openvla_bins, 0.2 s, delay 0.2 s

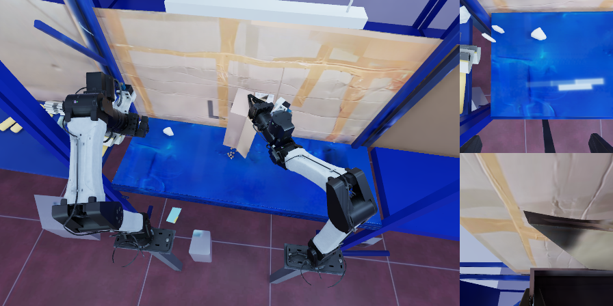R 73 -195 840, -41 -82 39, -15 48 86, 3. L -318 -82 777, 3 9 100, 99 14 -4, 95. Camera 938, 3 -54 -84

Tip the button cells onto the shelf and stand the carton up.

137 141 128 121 157 105 0 128 128 128 128 128 128 255
